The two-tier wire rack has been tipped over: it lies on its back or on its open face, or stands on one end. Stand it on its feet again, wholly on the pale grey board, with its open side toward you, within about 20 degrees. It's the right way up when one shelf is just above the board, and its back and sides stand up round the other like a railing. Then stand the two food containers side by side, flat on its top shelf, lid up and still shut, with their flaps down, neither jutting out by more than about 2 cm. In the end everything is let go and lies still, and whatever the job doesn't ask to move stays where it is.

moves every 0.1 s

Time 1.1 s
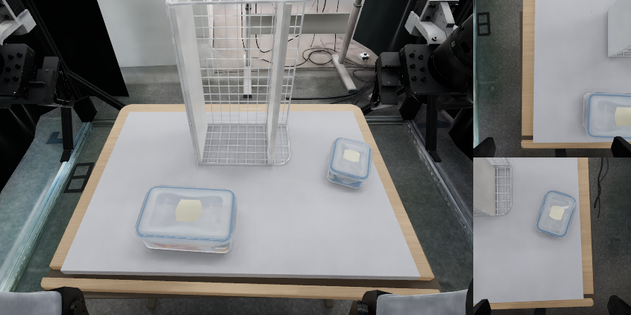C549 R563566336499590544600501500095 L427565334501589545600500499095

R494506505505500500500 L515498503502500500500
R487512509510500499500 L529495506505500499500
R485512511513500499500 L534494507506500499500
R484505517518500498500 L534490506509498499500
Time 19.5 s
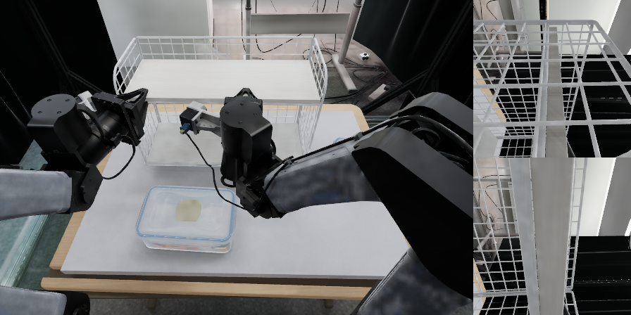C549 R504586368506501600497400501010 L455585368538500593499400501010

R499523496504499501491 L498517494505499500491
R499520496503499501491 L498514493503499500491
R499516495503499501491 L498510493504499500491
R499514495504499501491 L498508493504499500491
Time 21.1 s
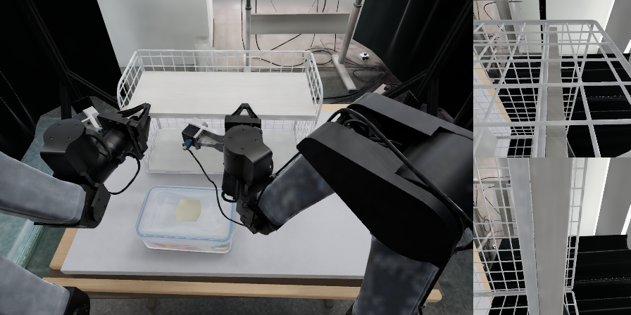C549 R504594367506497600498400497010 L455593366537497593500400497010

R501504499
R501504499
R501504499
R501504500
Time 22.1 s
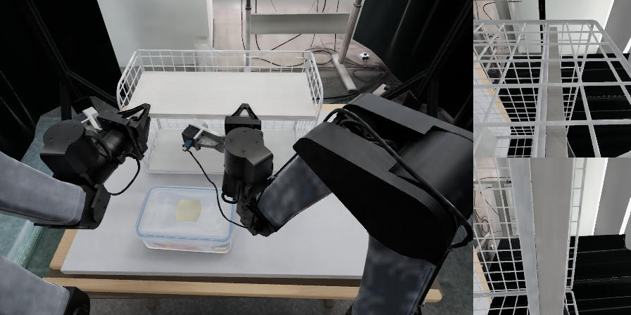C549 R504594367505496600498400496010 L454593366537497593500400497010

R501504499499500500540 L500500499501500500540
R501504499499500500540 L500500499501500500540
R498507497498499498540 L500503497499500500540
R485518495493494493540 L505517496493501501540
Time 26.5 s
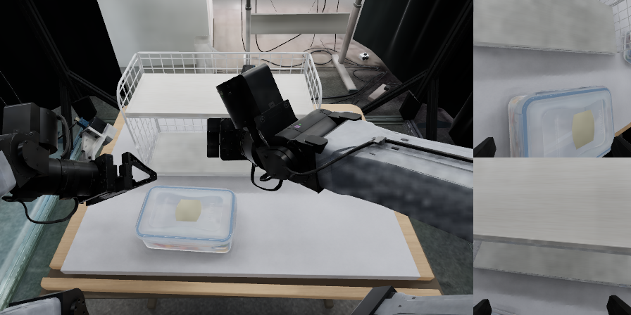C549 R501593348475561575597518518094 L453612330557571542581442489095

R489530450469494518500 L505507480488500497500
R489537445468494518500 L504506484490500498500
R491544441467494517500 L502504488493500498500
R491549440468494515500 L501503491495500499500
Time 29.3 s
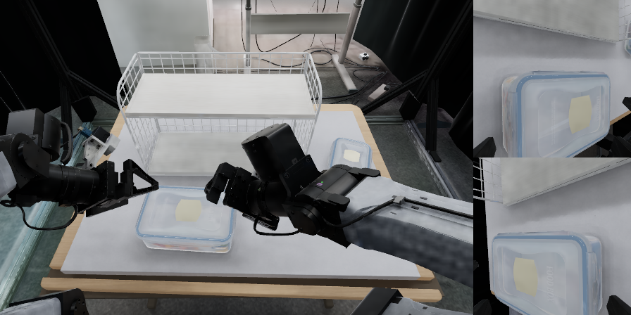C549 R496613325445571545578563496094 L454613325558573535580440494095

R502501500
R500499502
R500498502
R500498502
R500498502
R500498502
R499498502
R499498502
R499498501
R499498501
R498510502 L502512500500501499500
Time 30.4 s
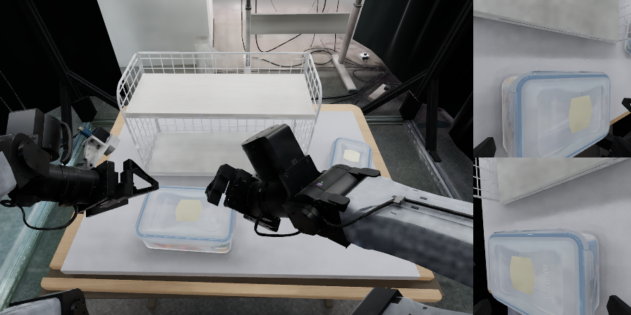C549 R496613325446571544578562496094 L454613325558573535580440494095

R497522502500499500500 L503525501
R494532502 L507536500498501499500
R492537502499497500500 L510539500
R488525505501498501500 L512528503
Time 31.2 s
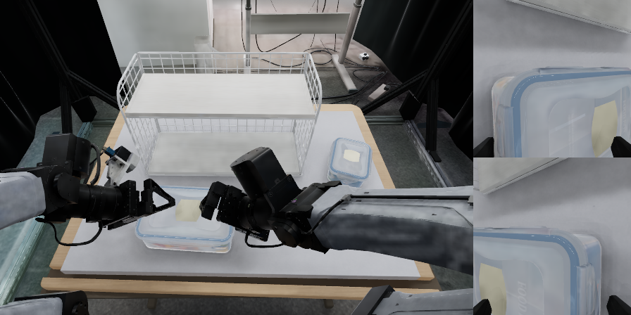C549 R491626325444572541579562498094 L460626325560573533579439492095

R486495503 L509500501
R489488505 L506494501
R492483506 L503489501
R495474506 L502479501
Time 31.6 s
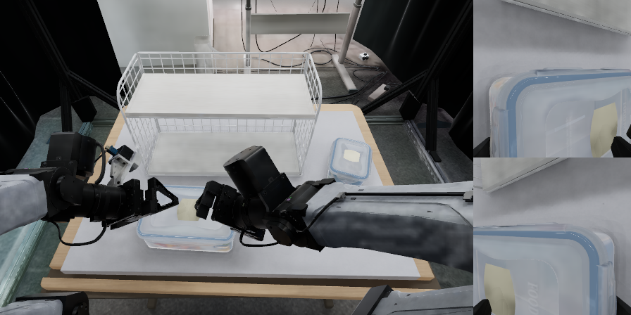C549 R490625325445573540579561497094 L461625325558574534580440494095

R496466505 L503470502
R499451507503502503500 L507455505
R503443507502502503500 L510446506500501499500
R506437509502502503500 L513441505
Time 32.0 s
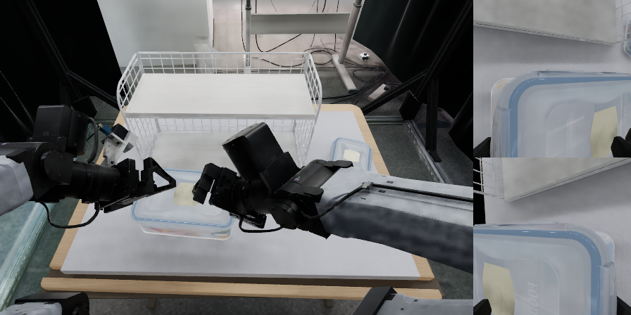C549 R490612327445571543578562497094 L462611328557574537581442492095

R507435509501501503500 L514439503497502499500
R506436508 L514440501495501499500
R505437506499497502500 L513442501494500499500
R504437508499495502500 L512445503493499498500
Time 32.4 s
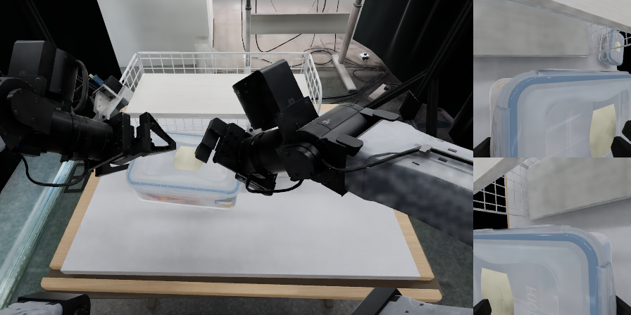C549 R493591332445569547577564496094 L465589333556573539582443489095

R503438510499494502500 L511447506492498498500
R501444517497493501500 L510451512492497498500
R500451522496492500500 L510453519492496497500
R498468521495491499500 L508469518493497497500
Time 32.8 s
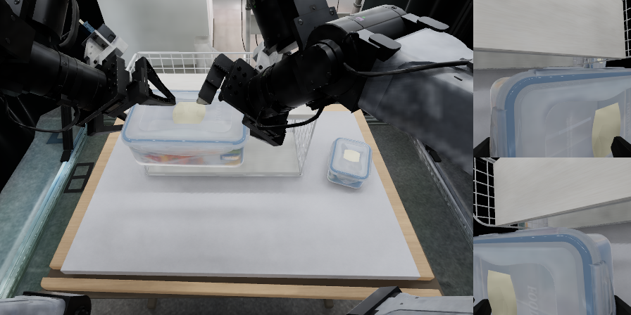C549 R495571341444569547577564497094 L467572340555574539582443493095

R496482515496491499500 L507483515493497497500
R495494508496492499500 L506494510494498497500
R495497506496493500500 L505496509495498497500
R495494507498494501500 L505494510498499497500
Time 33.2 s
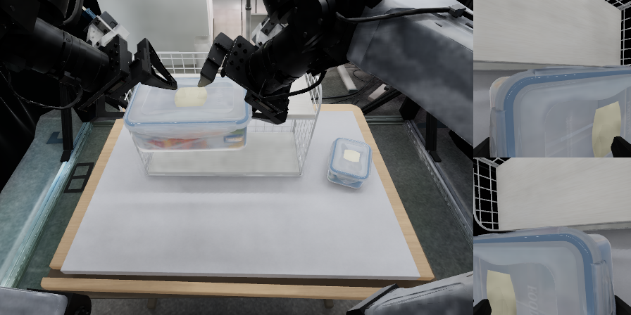C549 R496569346444572542578562498094 L467570343555576536581442499095

R494492507499495502500 L505492511
R494491506500495502500 L505491511500499497500
R494491507500496502500 L505492511
R494492507499496502500 L505492511
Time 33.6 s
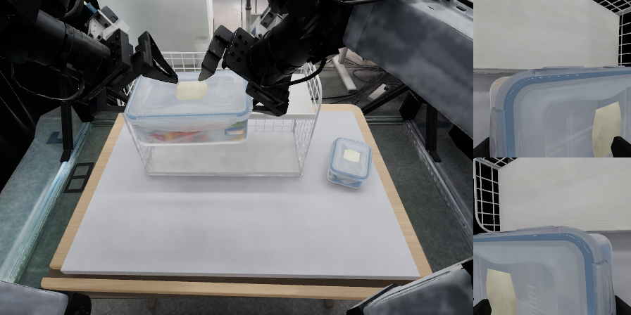C549 R496568348444572540579562499094 L467569345555575536581441499095

R493493506499496502500 L505493510
R493494504499496503500 L504494508
R493495501500497503500 L504495505
R494496500500497503500 L504495504
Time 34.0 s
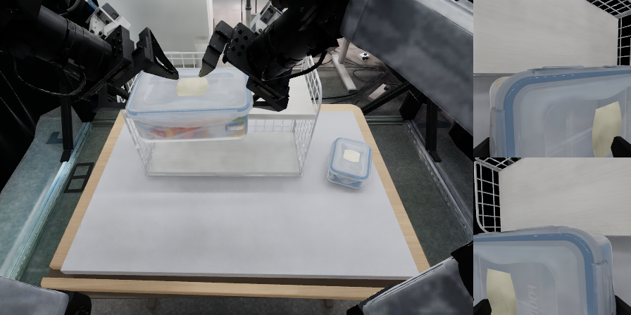C549 R496567349444573540579562500094 L468568347555575536581441500095

R494496500500497503500 L504495504
R494496501500497503500 L504495504
R494496500500497503500 L504496503
R494496501500498502500 L503497502
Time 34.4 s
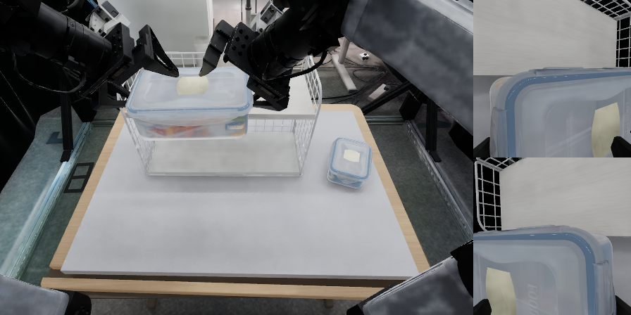C549 R496567350443572539578562500094 L468568347555575536581441500095

R494496500 L503498501
R495496500 L503498501
R495497500 L503498500
R495497500 L503498500
R495497500 L503498500
R495497500 L503498500
R495497500 L503498500
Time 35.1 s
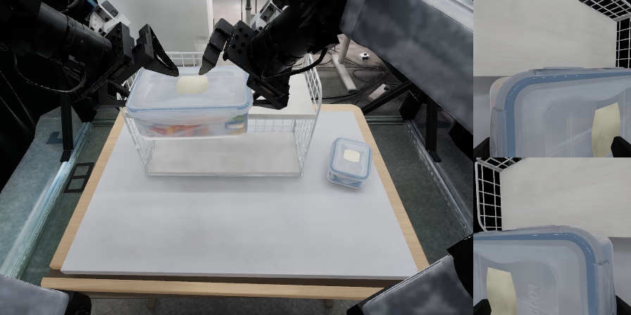C549 R496567350443572539579562500094 L468567348555575537581441500095

R496498499 L503498500
R496498499 L503499500
R496498499 L503499500
R496498499 L503499500
R496498499 L503499500
R496498499 L503499499
R496498499 L503499499
R497498499 L503499499
R497498499 L502499499
R497498499 L502499499
R497498499 L502499499
R497498499 L502499499
R497499499 L502499499
R496499514 L502500514
R496500529 L501501529
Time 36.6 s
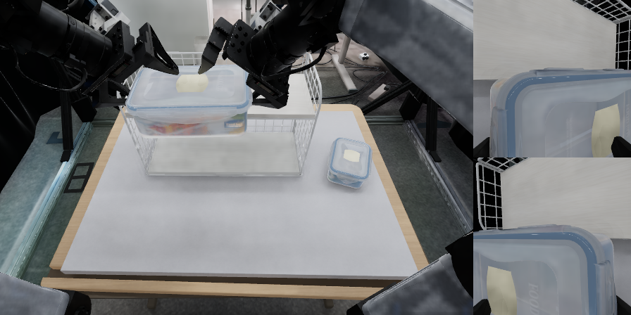C549 R495566352443572539578562500095 L467567350555575537581441501095

R496500530 L502501529
R498502533 L503500531
R498499534 L503497531
R498496533 L503494529
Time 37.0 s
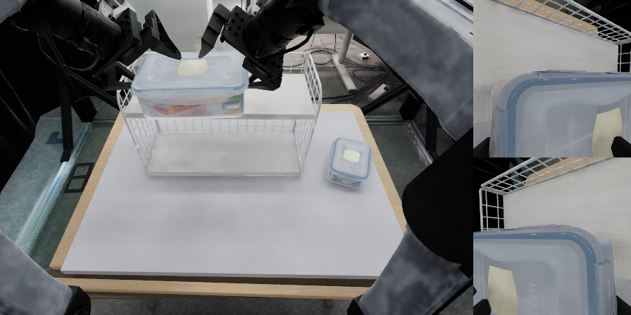C549 R494566364443571541578562500095 L466568363554575539581441501095

R499503533 L503500529499503499500
R500509530497498502500 L505505527497503499500
R501509527497499502500 L506506525497504499500
R502515521496499502500 L506512519496504500500
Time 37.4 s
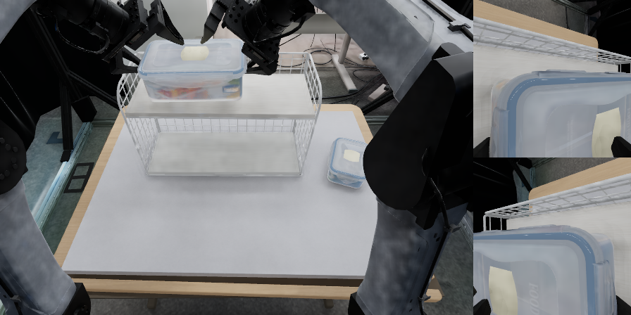C549 R494568376442570542577564500095 L466569375554575539581441501095

R501516514496499501500 L506514512496504500500
R501516511497499501500 L506513508497504500500
R501512510 L506511505497504500500
R501511506 L506510501498504500500
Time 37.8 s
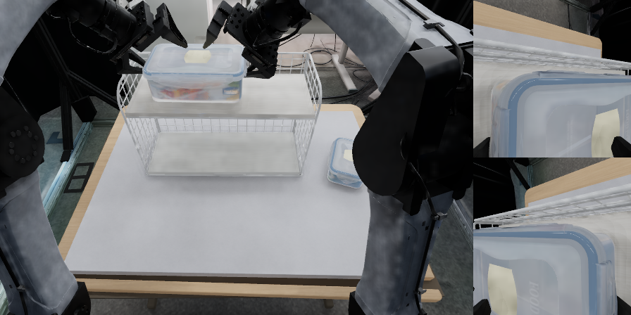C549 R494572380442571540577564498095 L466573380554576537581442501095

R501511503 L505511497498503500500
R501513501 L505512494498503500500
R501512500 L505513493497503500500
R503509499 L503509492498503500500
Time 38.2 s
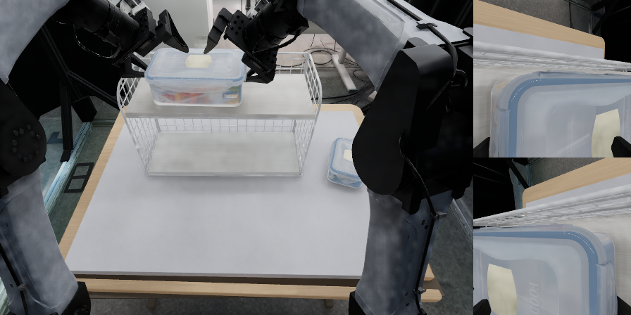C549 R494575381442571539577564497095 L466576381554576537582442501095

R505506499 L502507492
R507508498 L500509492
R508509496 L500507491
R508509495 L500505490
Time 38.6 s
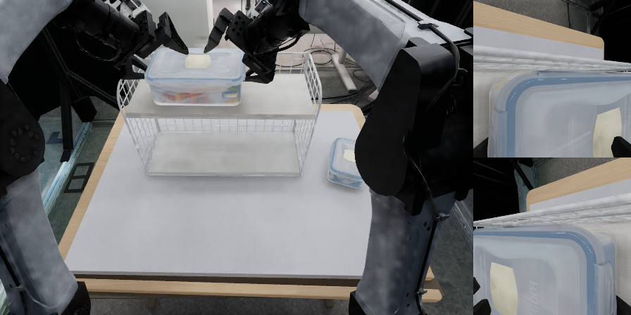C549 R494575382439569540575566500095 L466577382555575537581441499095

R508509495 L500505490
R508509495497501498500 L500505490497501501500
R508509495497501498500 L501505489497501501500
R508509495497501498500 L501505489497501501500
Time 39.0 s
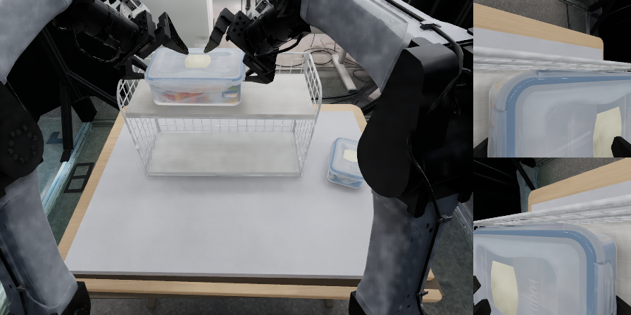C549 R494575382438567541574567501095 L466577382555575537581441498095

R508509495497501497500 L501505490497501501500
R507509495496502497500 L501505490496501501500
R507508496496502497500 L500505492496500501500
R507508496496502497500 L500505493496500501500
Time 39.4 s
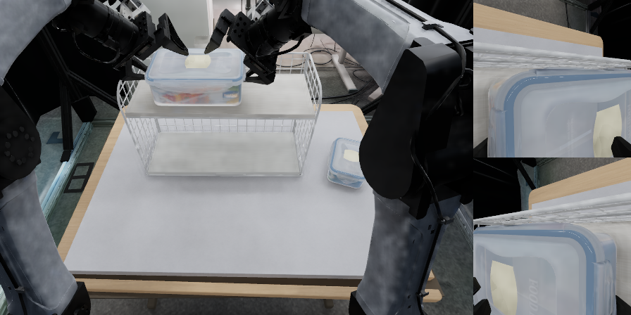C549 R494575381438567540574567502095 L466577381555575537581441497095

R507508496496502497500 L500505493496500501500
R506507497497502498500 L499504496497500501500
R505505499498502498500 L499504498
R504502500 L498503500
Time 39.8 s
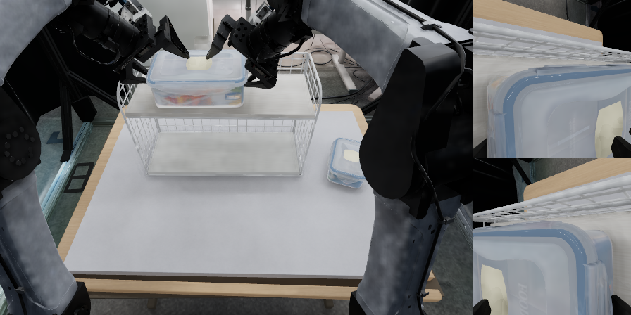C549 R495578380439570538575566500095 L467577378557575534580440498095

R503499502 L497502503
R503498502 L497502504
R503498502 L497502503
R503498502 L497502503
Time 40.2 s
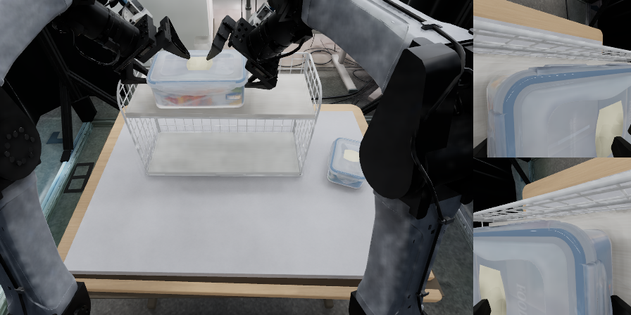C549 R495578380439570538575566499095 L467577378557575533580440498095

R502498503 L496502504
R502497503 L496501504
R502497503 L496501504
R501497503 L496501504
R502497503 L496501504
R507497502 L491501504
R512496502 L486500504
R517493502 L481496504
R519490501 L477492504
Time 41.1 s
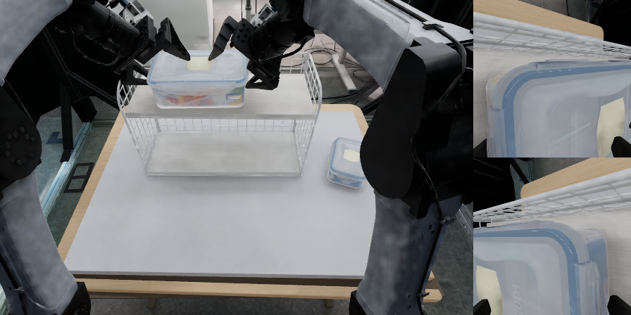C549 R497578380440571537576565498095 L467577377557576532580441498095

R526476494 L468479500
R529463487 L460468494502498501500
R529464477504499498500 L457469483503497505500
R527471469505500497500 L458476474503497510500
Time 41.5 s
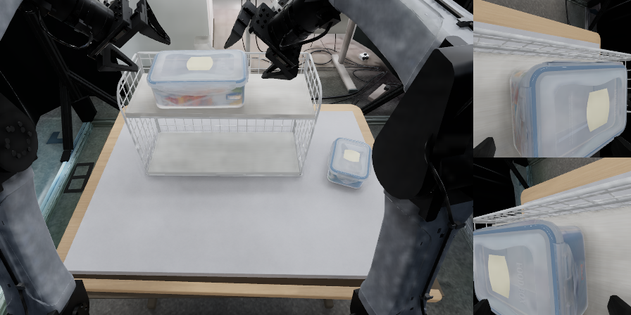C549 R505570377441570540576565498095 L458569376556576535581441498095

R522483468504500496500 L464486471501498512500
R523500467503502493500 L464487468504498515500
R527512470504505490500 L461488467505497518500
R532518470505507487500 L458490466506496520500
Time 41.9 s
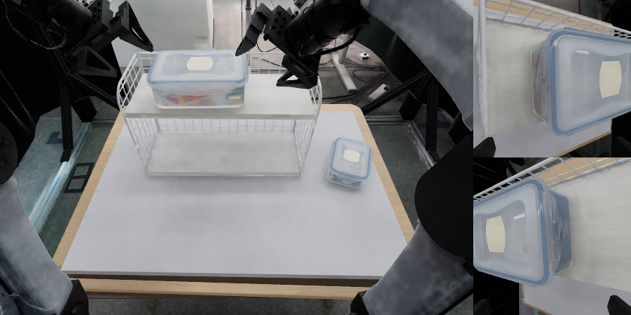C549 R511569364445572541579561497095 L452566366547581534587450498095

R525509485507505490500 L465492477506496516500
R526508491510506489500 L465495477505496516500
R529515492511507488500 L464498476505496517500
R534526485510509486500 L460499470505496520500
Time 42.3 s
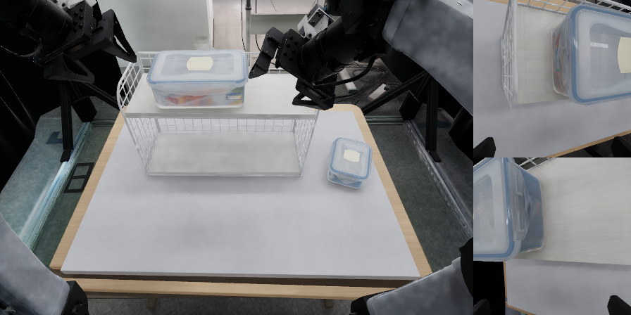C549 R517574355453575547584554496095 L446566357537586536592461498095

R527515493510507488500 L465495477506496517500
R527514499512507488500 L465494476507497517500
R529518502513508487500 L463497474506497518500
R534530496511509485500 L459500468505496520500
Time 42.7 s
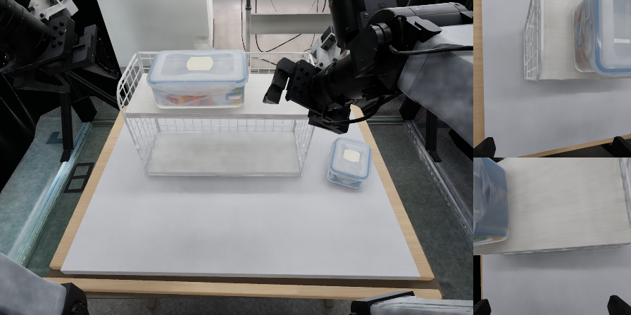C549 R524581349464576554589546495095 L440566347525589539596473497095

R528519500510508488500 L466497478506497517500
R528517504511508488500 L466496478506497518500
R530520506512509487500 L465498478506497519500
R534530501511510485500 L462500473505497520500
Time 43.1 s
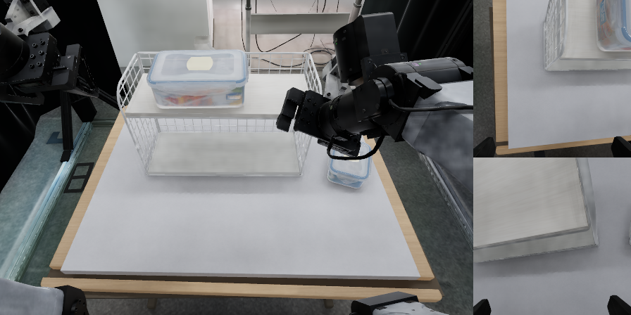C549 R531590346475576560593537491095 L434566338514590541599486497095

R528520504510508488500 L467497480505497517500
R528517507511509487500 L475494491505497513500
R530518508512509487500 L481496499504498509500
R535528504512511485500 L483498503502497507500
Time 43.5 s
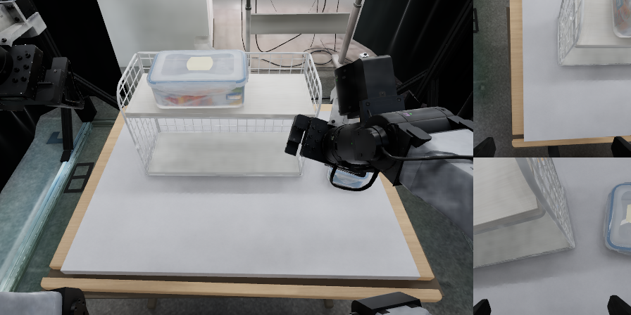C549 R538599343487574566595528487095 L431566334506590543600495496095

R529519505510509488500 L484497503502497506500
R529516507511509487500 L485496503503497505500
R531516508512509487500 L485496503503497505500
R535525504512511485500 L488496503503497504500
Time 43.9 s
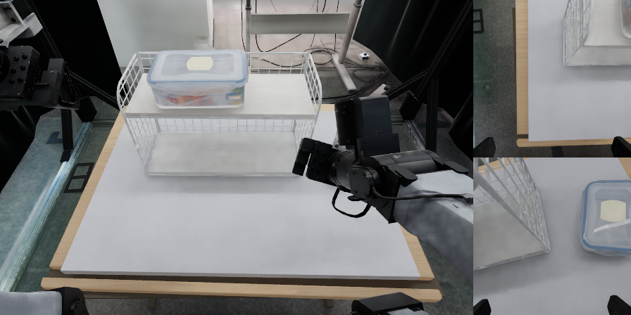C549 R545609342499571570597519482095 L428566334503590544600498498095

R530517504509509487500 L493496502502498503500
R529513507510509487500 L496497501
R529509509512509488500 L498497500
R529515506510509488500 L499497500
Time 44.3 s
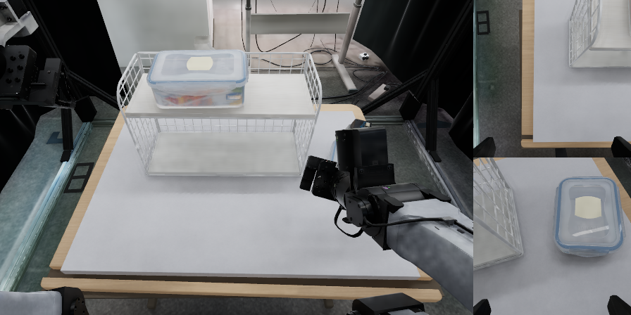C549 R551617341510567573597510477095 L427566334501590544600500499095

R527513504509509489500 L500498500
R521504507508507491500 L501498500
R519502508508506492500 L501498500
R518502508506505493500 L501498500
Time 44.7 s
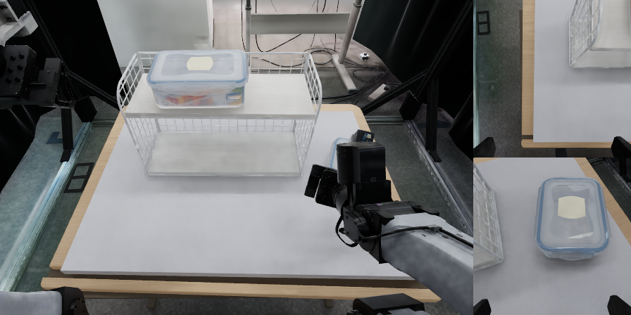C549 R555621341517563576596505473095 L427566334501590545600500499095

R517505506505505494500 L501498500
R516505505504505494500
R514504505504505494500
R514505504504505494500
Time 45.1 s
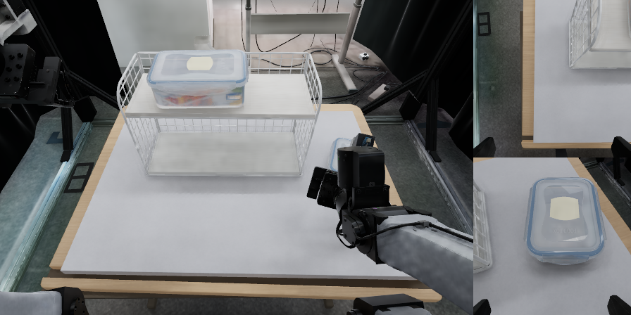C549 R557624342521562576596503472095 L427565334500589545600500499095

R515505504504505495500
R514504503504504495500
R512500503503504496500
R510498502503503496500
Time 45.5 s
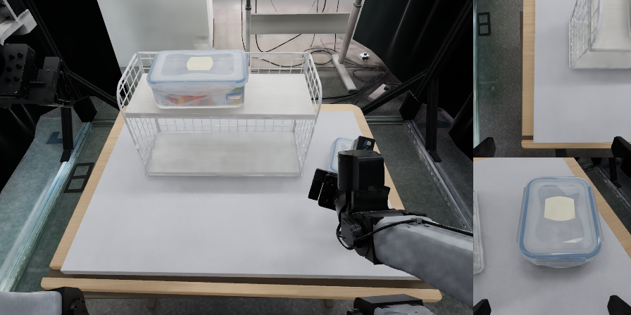C549 R559626343522560577596502471095 L427565334500589545600500499095

R509498501503503497500
R509499501502503497500
R508500500502503497500
R507501499501503497500
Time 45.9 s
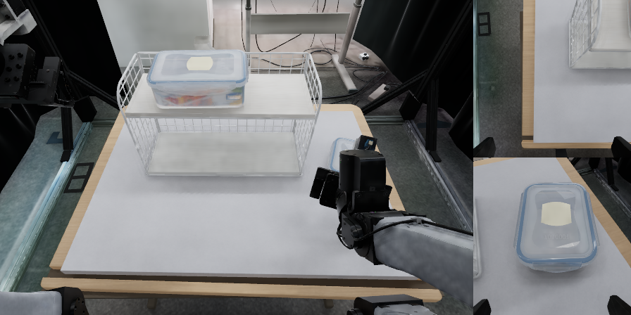C549 R560625343524558578595501469095 L427565334500589545600500499095

R505501499
R503500500
hold
hold
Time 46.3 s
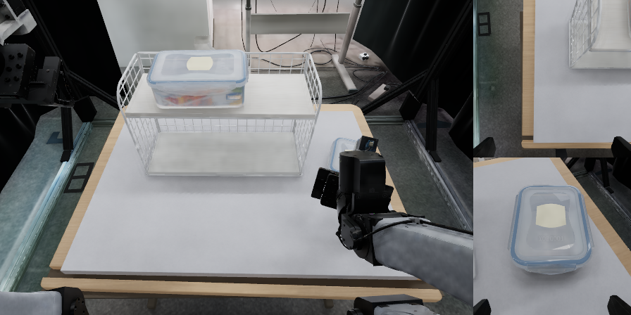C549 R561625343527557578595500468095 L427565334500589545600500499095

hold
hold
R500508500
R501516501
R502521504
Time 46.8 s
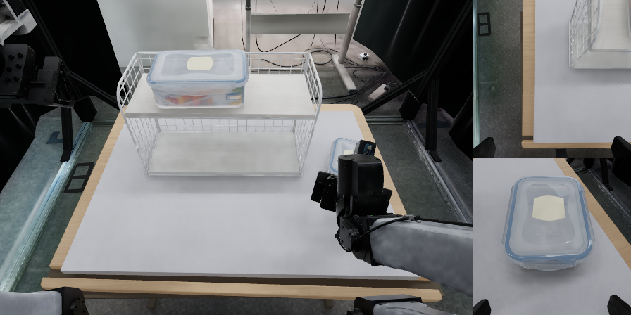C549 R562629343527559576594498467095 L427565334500589545600500499095

R503517509
R503510517504499500500
R503506523506499500500
R504504529506498501500
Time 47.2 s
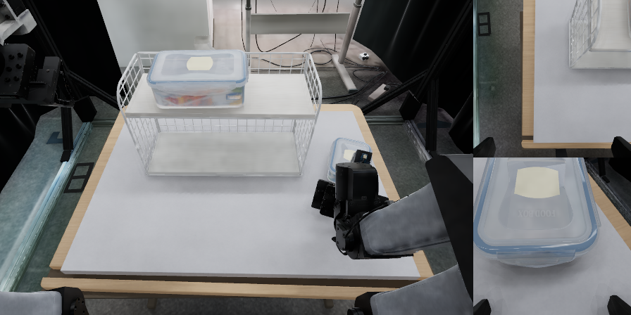C549 R564638344530562573594496465095 L427565334500589545600500499095

R505501535507498501500
R504495538507497501500
R502496532505497501500
R501497526504496501500
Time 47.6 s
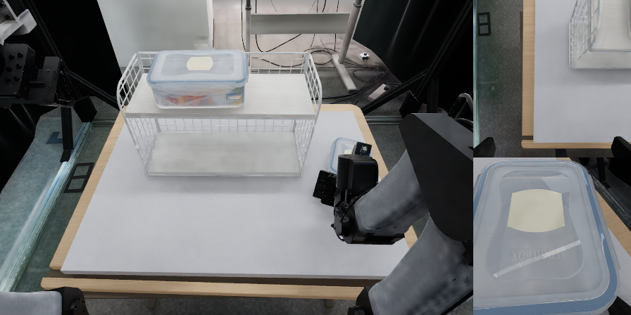C549 R567639353531559575593497464095 L427565334500589545600500499095

R501497523503497501500
R499498518502497501500
R498498514501497502500
R496498509501497502495
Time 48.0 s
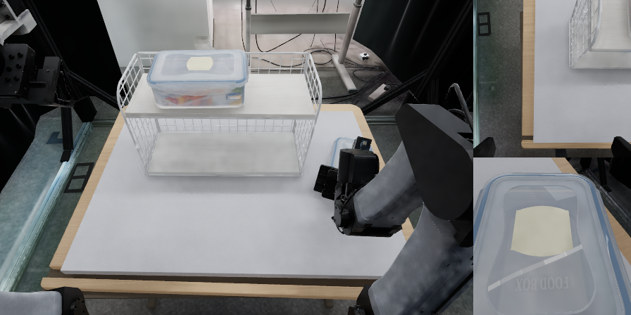C549 R568639356530558576594497465094 L427565334500589545600500499095

R496498507501497502495
R495499506501497502490
R496499506501497501490
R496499506501498501490
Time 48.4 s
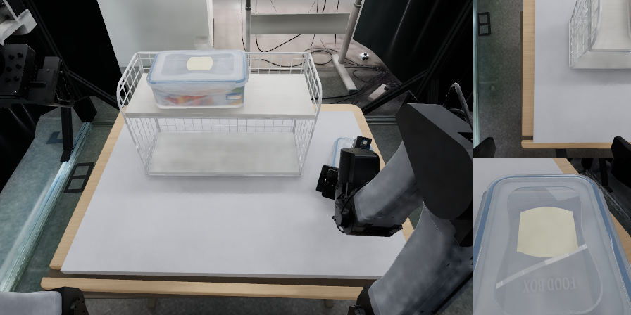C549 R568639357529558576594498466084 L427565334500589545600500499095

R497499505501498501490
R497499504500498501495
R497499503500499501495
R498491502500499501495
